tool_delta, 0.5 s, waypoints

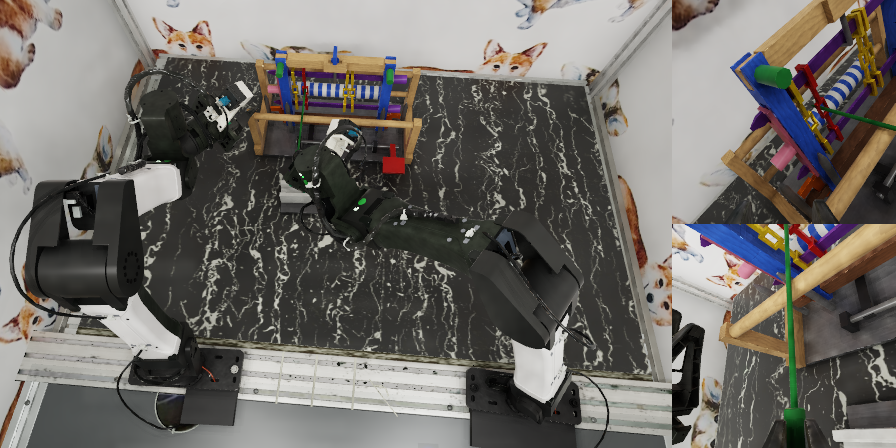R -65 661 429, -40 44 80, 70 71 -4, 11. L -169 622 529, 61 20 76, 62 47 -63, 33. Camera 801, 1 92 40, 100 -1 0

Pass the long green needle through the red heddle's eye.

R507500510500500500489 L500500500500500500501
